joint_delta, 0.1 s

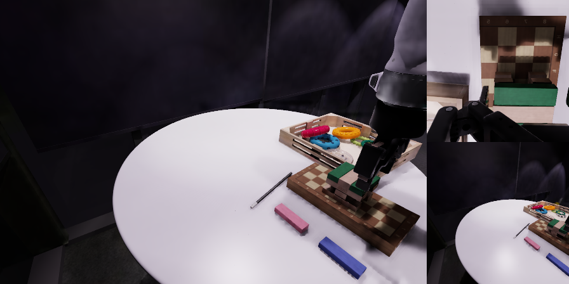R joints 21 -10 -3 -150 -3 139 17, 403 129 98, -1 0 -100, -9 100 0, 88. Camera 257 557 387, 78 -38 -49, -46 -89 -4

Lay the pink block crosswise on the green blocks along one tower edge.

R523513515561504453451499
